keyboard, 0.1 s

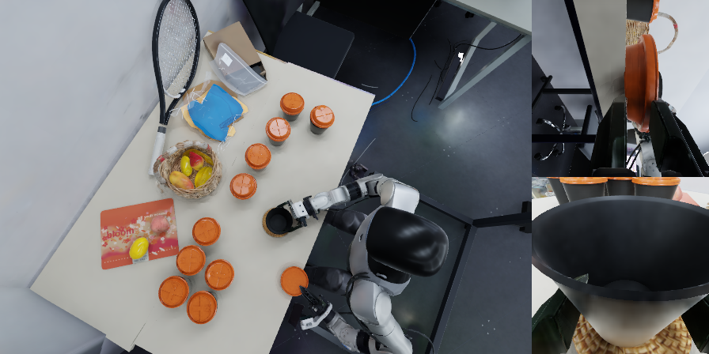R 43 919 88, -90 19 -39, -40 3 92, 68. L 121 945 -130, -71 0 70, 0 -100 1, 15. Camera 955, 0 96 27, 100 0 0

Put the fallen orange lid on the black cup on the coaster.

R> x9 L> r4 x6
